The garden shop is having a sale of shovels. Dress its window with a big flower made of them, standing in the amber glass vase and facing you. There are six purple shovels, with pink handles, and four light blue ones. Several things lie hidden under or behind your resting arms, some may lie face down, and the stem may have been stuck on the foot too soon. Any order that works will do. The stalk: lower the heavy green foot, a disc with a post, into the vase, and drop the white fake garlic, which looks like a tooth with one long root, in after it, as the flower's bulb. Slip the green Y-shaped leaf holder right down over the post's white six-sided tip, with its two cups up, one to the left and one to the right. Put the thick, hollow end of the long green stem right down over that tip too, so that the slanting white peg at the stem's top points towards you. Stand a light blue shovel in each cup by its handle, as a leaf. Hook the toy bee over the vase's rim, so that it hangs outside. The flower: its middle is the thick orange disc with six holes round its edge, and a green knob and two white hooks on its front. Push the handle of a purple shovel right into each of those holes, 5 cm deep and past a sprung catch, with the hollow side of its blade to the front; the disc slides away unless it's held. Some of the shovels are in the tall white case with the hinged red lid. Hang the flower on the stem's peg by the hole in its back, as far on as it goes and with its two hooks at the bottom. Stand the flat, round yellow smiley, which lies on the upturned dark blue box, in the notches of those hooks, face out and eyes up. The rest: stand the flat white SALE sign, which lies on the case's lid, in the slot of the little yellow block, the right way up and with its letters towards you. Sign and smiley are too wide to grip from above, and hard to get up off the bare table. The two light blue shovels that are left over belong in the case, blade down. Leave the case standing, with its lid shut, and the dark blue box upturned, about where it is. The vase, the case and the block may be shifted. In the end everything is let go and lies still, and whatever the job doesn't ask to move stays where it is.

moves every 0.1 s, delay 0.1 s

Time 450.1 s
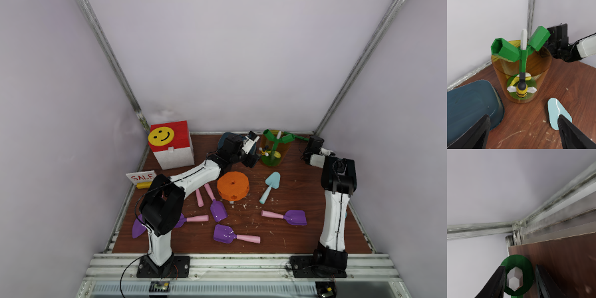C550 R648692420558542569486590458031 L537650374572540557564494423079

R500499500500501500469
R500503498499500500487
R499504498499500500487
R499504498499500500487
R499504498
R500503498
R500503498
R499503498
R500503498
R499503498
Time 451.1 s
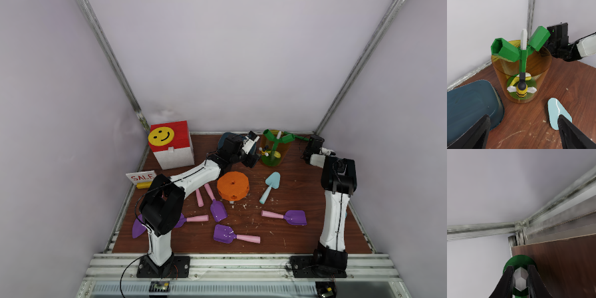C550 R649691420559541570486590459013 L537650374572540557564494423079

R500503498
R500503498
R500503499
R500503499
R499503499
R500503499
R500503499
R500503499
R499503499
R500503499
R500502499
R500503499
R500502499
R500502499
R500502499
hold
R500488495
R499475491
R497456487498499497490
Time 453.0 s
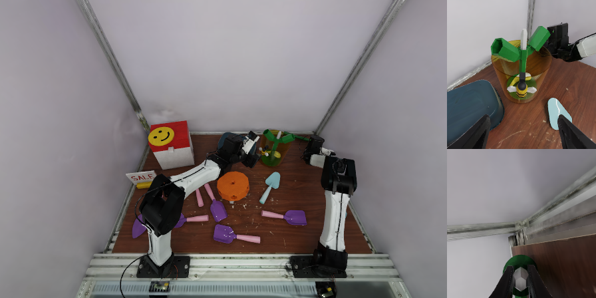C550 R649691419559541570486590459013 L537650374572540557564494423079

R496438487498497494490
R495426493500494489490
R493414499502492486490
R488399504505489481490
R483385505506487477490
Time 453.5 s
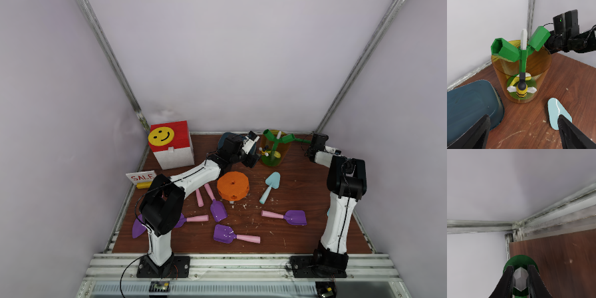C550 R647682412558549565494582444013 L537650374572540557564494423079

R477376505507485474490
R469372506508484473490
R464374505509484472490
R463378503509485471490
R463380502511486471490
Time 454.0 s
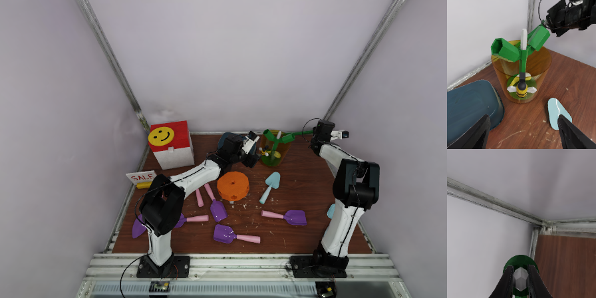C550 R637653412556539573527575440013 L537650374572540557564494423079

R462377501513486471490
R459372499516487471490
R456365497519487471490
R451364492521488471490
R448365487522488471490
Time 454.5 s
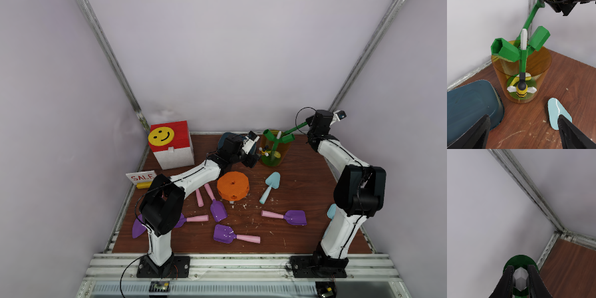C550 R620630413549526583561558445013 L537650374572540557564494423079

R444371479522488471490
R439374474522486471490
R430378466522484470490
R425382460522483470490
R423393452522482470490
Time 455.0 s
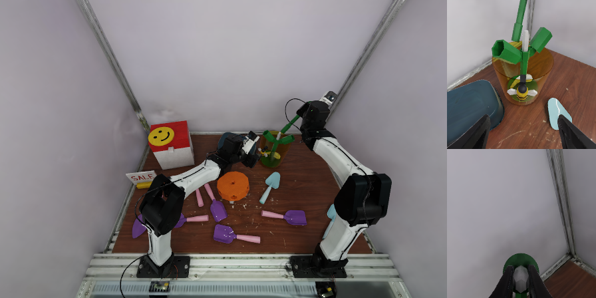C550 R599607409541509591586531458013 L537650374572540557564494423079

R427404448522484469490
R441423449522487471490
R449434451522489474490
R467452460521492483490
R481462467522494490490
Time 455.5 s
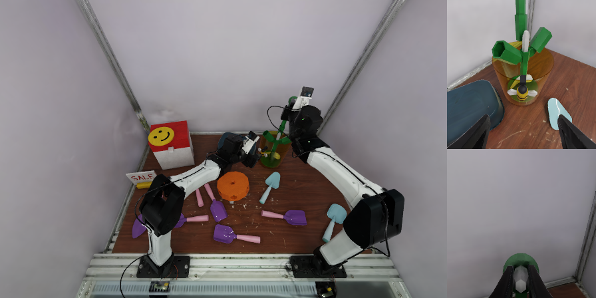C550 R571596396520494598598496480014 L537650374572540557564494423079

R492460474521496497490
R495455478520496501490
R497447480519497504490
R499447481519497505490
R500447481519497505490
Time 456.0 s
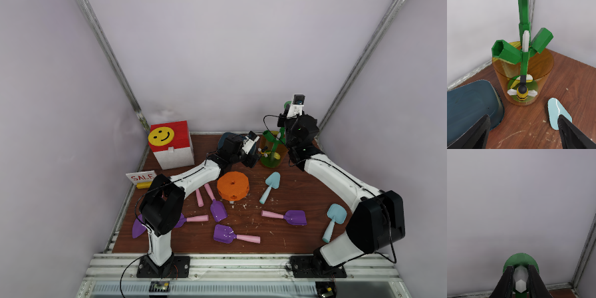C550 R568600393516491598598487483014 L537650374572540557564494423079

R500447481519497505490
R500449482518497505490
R500457485516498505490
R499469490512498504490
R499481495508499503490
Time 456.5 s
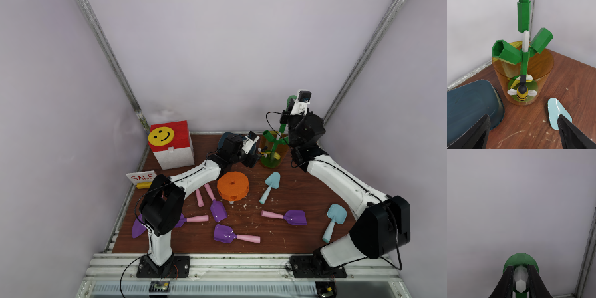C550 R568591389515481597598491483014 L537650374572540557564494423079

R500489498505500502490
R501492499503500502490
R500496501
R500498501
hold
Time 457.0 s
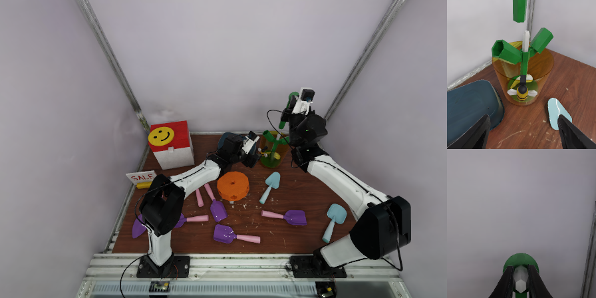C550 R568587388515476596598493483014 L537650374572540557564494423079

hold
R500502502
R500503502
R500504502
R500504502
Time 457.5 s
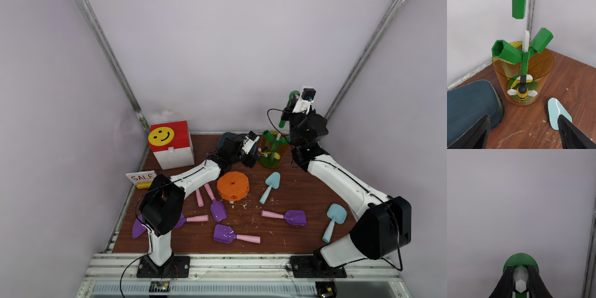C550 R568586388515475596598494483014 L537650374572540557564494423079

R500504502
R500504502
R500504502
R500504502
R500504502
R499505500496500500490
R498506498494501500490
R498506496492501501490
R498503493492501501490
R501499492494501501490
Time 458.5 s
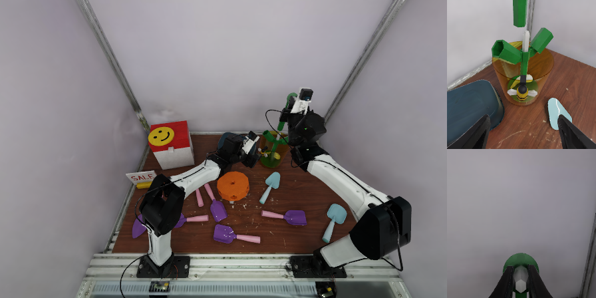C550 R567588388514480597598493484014 L537650374572540557564494423079

R504495491497501501490
R505493491
R504493492
R504493493
R504493493
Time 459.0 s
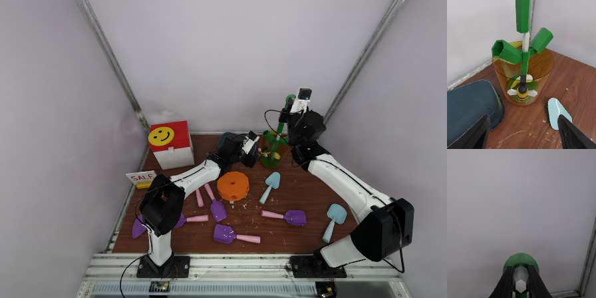C550 R566590388514485598599493485014 L537650374572540557564494423079

R504494493
R503494495
R502495496
R500498499
hold
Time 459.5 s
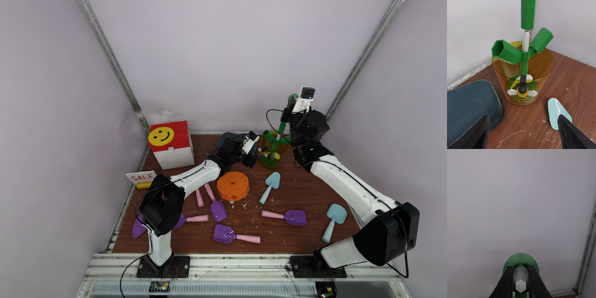C550 R567588386515485598598493483014 L537650374572540557564494423079

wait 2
R499504500501500500490
R499507499
R499507499
R499511500501501500490
R500511499
R500509499
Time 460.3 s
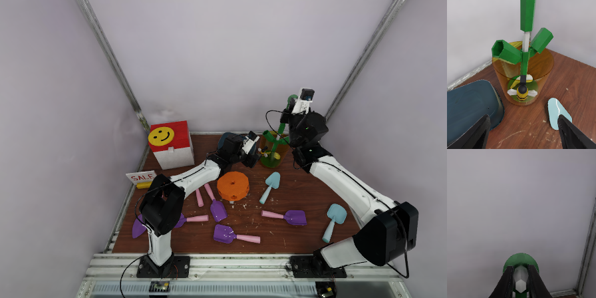C550 R567589386516484598598494483014 L537650374572540557564494423079

R500510500
R500509500
R500509500
R500508500
R499506500
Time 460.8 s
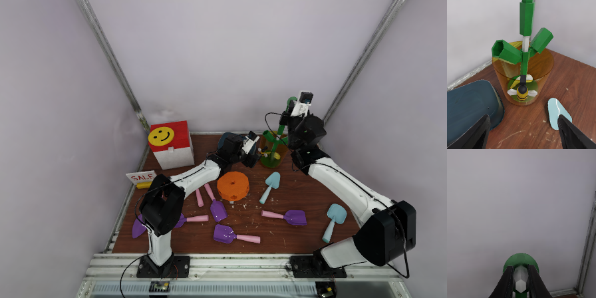C550 R567591386516484597598494483014 L537650374572540557564494423079

R499505500
R499506500
R500506500
R500506500
R500503500
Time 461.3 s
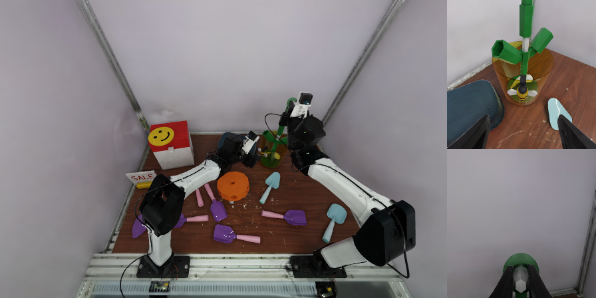C550 R567592386516484597598494483014 L537650374572540557564494423079

hold
hold
hold
R500503501
R500505502
R499507502
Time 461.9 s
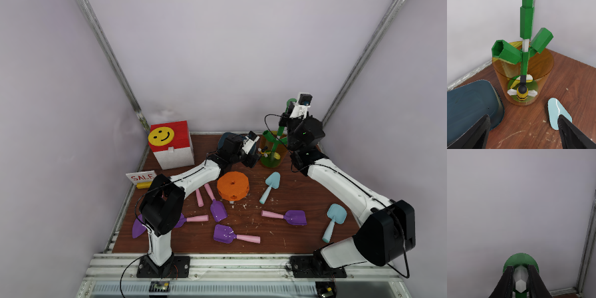C550 R567593386516483597598494482014 L537650374572540557564494423079

R499510503
R499513504498500499490
R499514505497500499490
R499517506496500499490
R498520506495500499490
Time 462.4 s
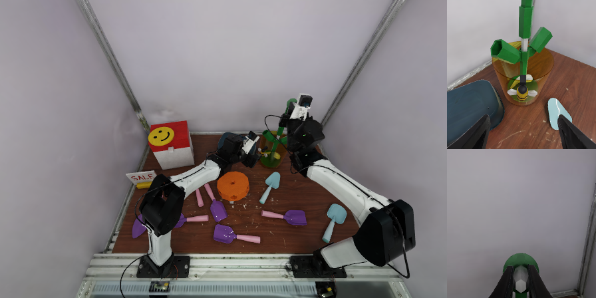C550 R567593385517481597598495482014 L537650374572540557564494423079

R498522507495500499490
R498524508495500499490
R498521508496499499490
R498519508496500499490
R498521508495500499490
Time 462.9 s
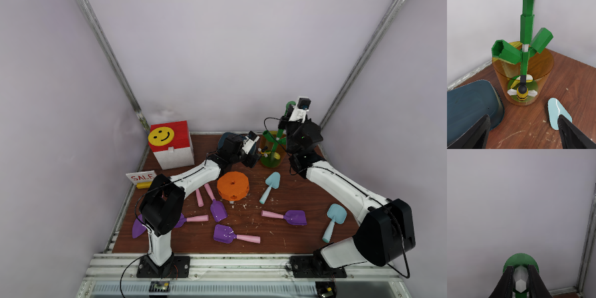C550 R567596385517482597598495482014 L537650374572540557564494423079

R497522509495500499490
R497524509495500499490
R497522510495500499490
R497521509495500499490
R497519509495500499490
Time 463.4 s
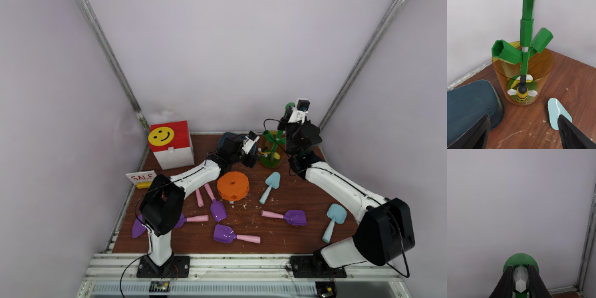C550 R567597385517483597598494482014 L537650374572540557564494423079

R498517508495500499490
R498516508496500499490
R498516508496500499490
R498515507496500499490
R499510505497499499490
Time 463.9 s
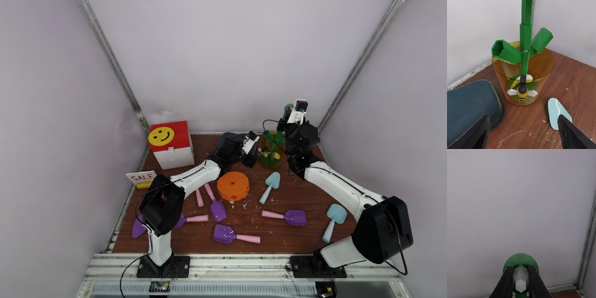C550 R567600386517484597598493482014 L537650374572540557564494423079

R499506503
R499506503
R498506503
R498506503
R498506502
R497506502
R497506502
R497505502
R498505502
R499504501
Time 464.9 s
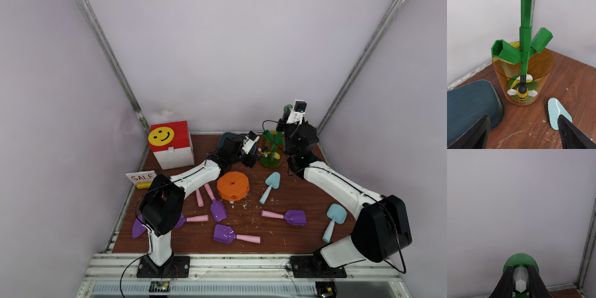C550 R567601387516485597598493483014 L537650374572540557564494423079

R499504501
R499504501
R499504501
R500504501
R500504501
R500504501
R499504501
R500504501499500500524
R500504501499501500524
R500503501499501500519
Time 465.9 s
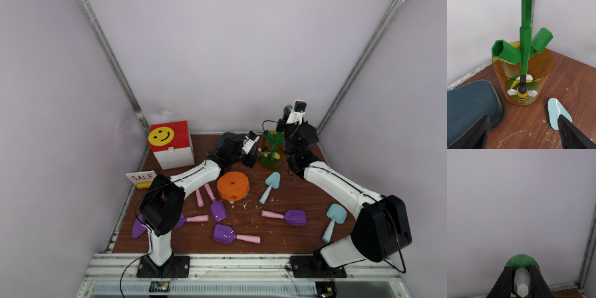C550 R566602388515487598598493484027 L537650374572540557564494423079

R503491497
R505487495503502500500
R505487495503502500500
R503490483503502500500
R501492470503502500500
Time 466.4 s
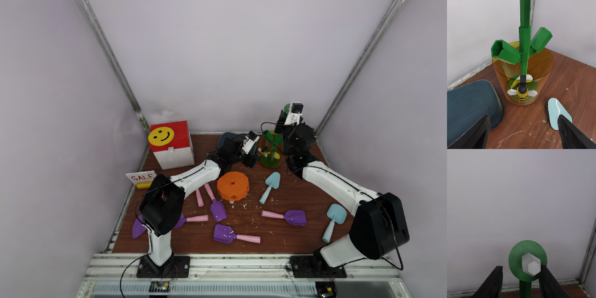C550 R566605388514489598598492485036 L537650374572540557564494423079

R499495456502502500500
R498493448503502500500
R510489455498504500506
R524489464492506499506
R542499472482508497500
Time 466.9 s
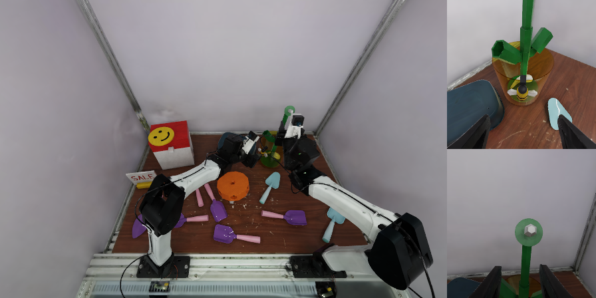C550 R564608373514494599598490486041 L537650374572540557564494423079

R554513475473510496500
R561525471467511497500
R560532465465511498500
R555544457464510501500
R551550453463510502500
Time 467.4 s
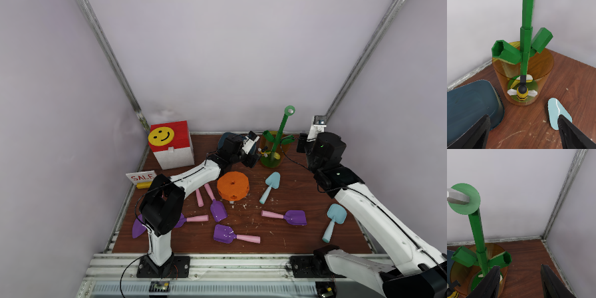C550 R586614364529526592595478476042 L537650374572540557564494423079

R547552449464510505500
R543550447466511507500
R539549445468512509500
R535547444470513511500
R531547444472514514500
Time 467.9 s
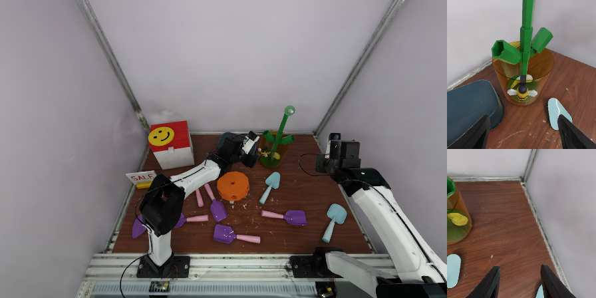C550 R607637346541567562591470472042 L537650374572540557564494423079

R527548445473514515500
R521552446473515518500
R517559447473515520500
R511561447474516523500
R507558448477517524500
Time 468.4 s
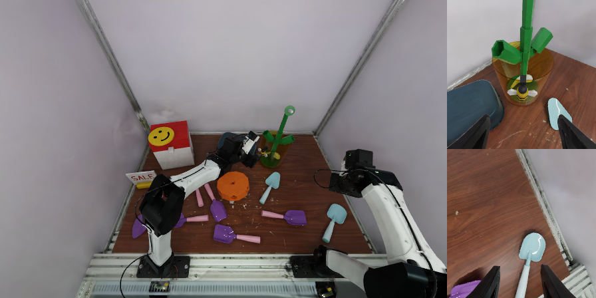C550 R621657325535591523589476461042 L537650374572540557564494423079

R501554452480517525500
R498553454483518526500
R494544464487516523500
R492535471491513520500
R492518486496507512500
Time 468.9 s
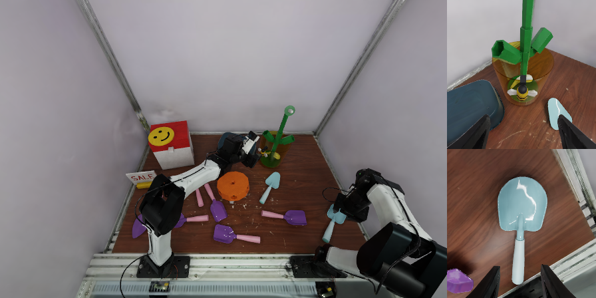C550 R625678307507599491581489442042 L537650374572540557564494423079

R493508495500503507500
R495501500501500503500
R497500500
R498500499
R498500499
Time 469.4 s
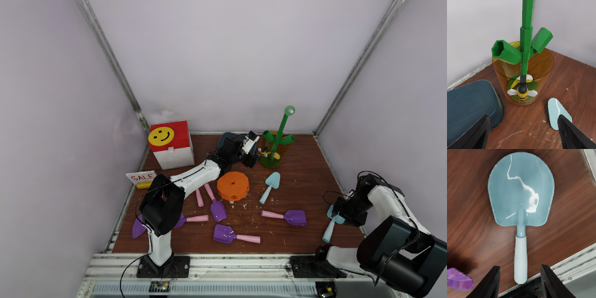C550 R624682305500599489579494439042 L537650374572540557564494423079

R498500499
hold
hold
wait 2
R499508497
R499517495
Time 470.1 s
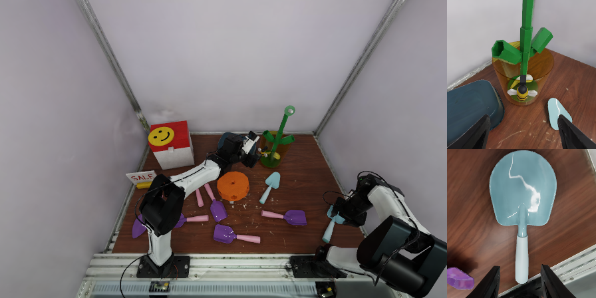C550 R623682305499599489579494439042 L537650374572540557564494423079

R499524495500500501500
R502524500
R505521504502499498500
R505518506502499498500
R506514506502499498500
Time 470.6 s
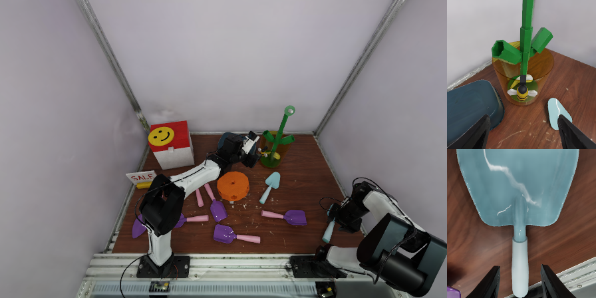C550 R621690301496599486579495439042 L537650374572540557564494423079

R505511506502499498500
R505511505502499498500
R504511504
R504511504
R504511504
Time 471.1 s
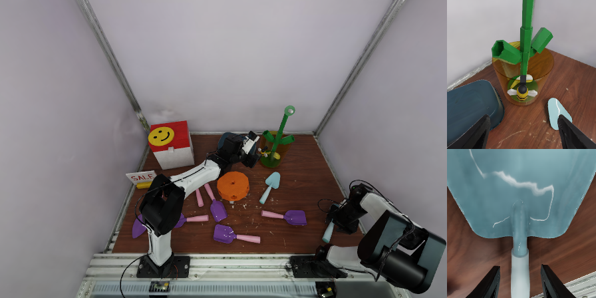C550 R621694301497599487579495439042 L537650374572540557564494423079

R504509504
R504507504
R504504504
R504503504
R503502503
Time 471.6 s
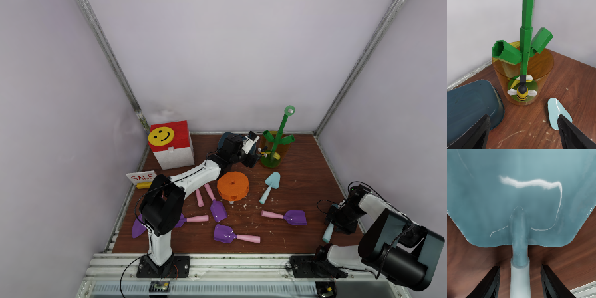C550 R622696301497599488579495439042 L537650374572540557564494423079

R503502503
R502502502
R502501502
hold
hold
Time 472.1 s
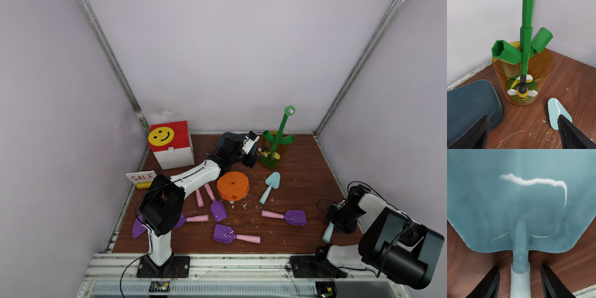C550 R622697302498599488579495439042 L537650374572540557564494423079

R500500500500500500460
R500500500500500500460
R500500500500500500480
R500500500500500500482
R500500500500500500482
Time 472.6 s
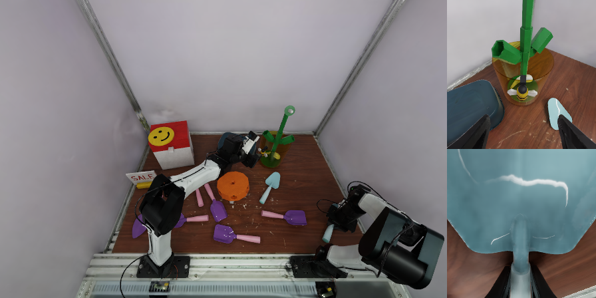C550 R622697302498599488579495439019 L537650374572540557564494423079

R500500500500500500482
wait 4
R501486501 L499502502504501503500
R502472502501499499490 L499503503509503505500
R506449512504495496490 L498506506518506510500
R511431522507491492490 L497509508524508513500
R510421527509487488490 L495514509528509517500
R505421526509484487490 L494515511531509518500
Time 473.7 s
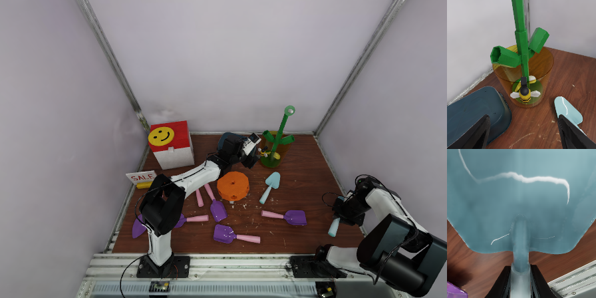C550 R626683308503600495581495442019 L537650375573537558559511420079

R498422521508481486490 L493515512533508520500
R495422519507480485490 L493515511533508520500
R490422519508477483490 L493513511534508520500
R487422520509476481490 L492511511534508521500
R481428523509474479490 L491511510534507521500
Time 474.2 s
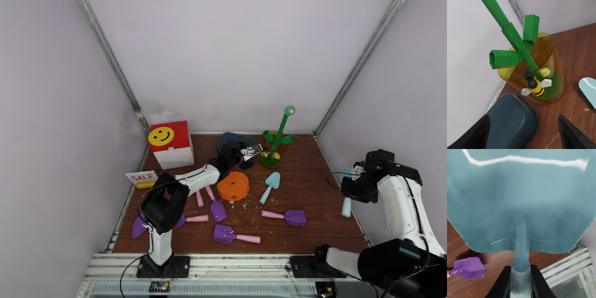C550 R624653320521597513592485464019 L536653377572530563542552426079

R478433526510473478490 L491510509534507521500
R472444534510472478490 L491511508533506521500
R469452540510473478490 L491511508533506522500
R462464548510474479490 L491509506528504519500
R458474556510476479490 L492508505524503516500
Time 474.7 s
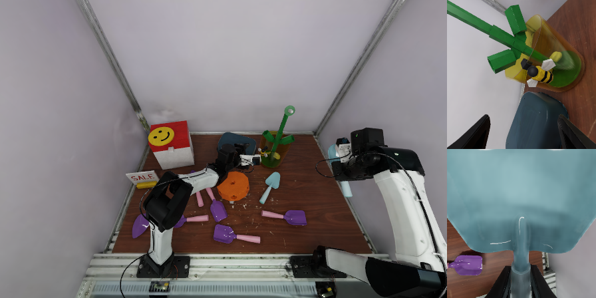C550 R609632332533588535594465501019 L534656379571523566519585450079

R453482558512478481490 L494506504516502511500
R450484559514480483490 L496505503510501507500
R446482557516482485490 L496507503505500504500
R443480557518483487490 L496508502
R440477556519484489490 L497510502
